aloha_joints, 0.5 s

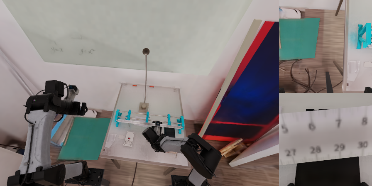R joints 50 101 41 -5 33 50, 287 -115 14, 64 -9 -76, -14 -99 0, 78. L joints 14 77 96 -84 7 11, 273 354 313, 45 -2 -89, 0 -100 2, 95. Camera -64 -4 883, 65 3 -76, 7 -100 2
[0.242, 1.340, 1.684, -1.468, 0.127, 0.201, 1.00, 0.867, 1.766, 0.718, -0.096, 0.581, 0.871, 0.82]

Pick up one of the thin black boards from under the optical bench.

[0.242, 1.340, 1.684, -1.468, 0.127, 0.201, 1.00, 1.116, 1.576, 0.633, -0.321, 0.651, 1.066, 0.68]
